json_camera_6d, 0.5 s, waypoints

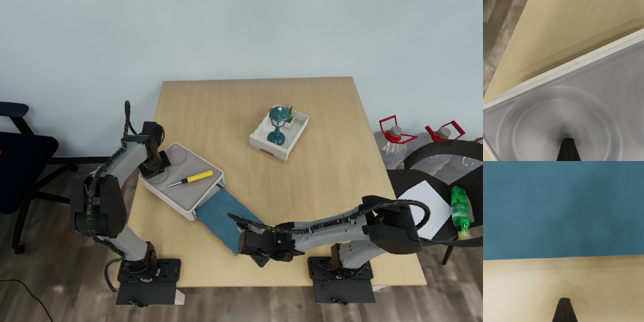R 53 288 887, -23 29 93, 69 -62 37, 0. L -310 40 993, -12 35 93, 86 -43 27, 0. Camera 930, -3 -56 -83
{"right": {"position": [0.053, 0.288, 0.887], "rotation": [-0.682, -0.728, 0.061, 0.694, -0.619, 0.369], "gripper": 0.000}, "left": {"position": [-0.310, 0.040, 0.993], "rotation": [-0.497, -0.831, 0.252, 0.860, -0.431, 0.275], "gripper": 0.000}}

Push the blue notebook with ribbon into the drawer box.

{"right": {"position": [0.037, 0.283, 0.907], "rotation": [-0.687, -0.725, 0.042, 0.680, -0.623, 0.386], "gripper": 0.000}, "left": {"position": [-0.307, 0.048, 0.996], "rotation": [-0.501, -0.818, 0.284, 0.860, -0.433, 0.268], "gripper": 0.000}}
